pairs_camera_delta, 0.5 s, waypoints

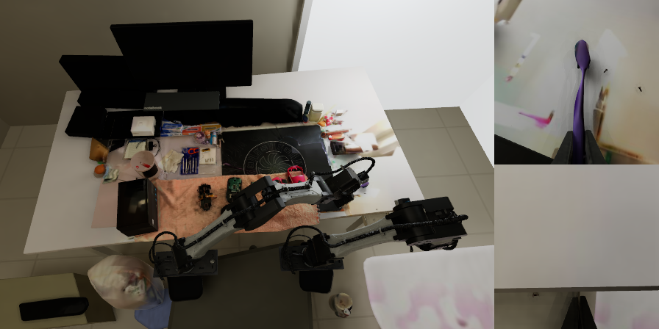R 556 220 1040, -7 -15 99, 100 -8 6, 2. L 372 103 1016, 62 9 78, 40 81 -42, 11. Camera 968, 0 -48 -88

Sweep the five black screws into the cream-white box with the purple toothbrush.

R: grip=-2 | L: position x=-19 y=+15 z=+12 rotation rx=-2.2 ry=-5.4 rz=+2.9 grip=-11
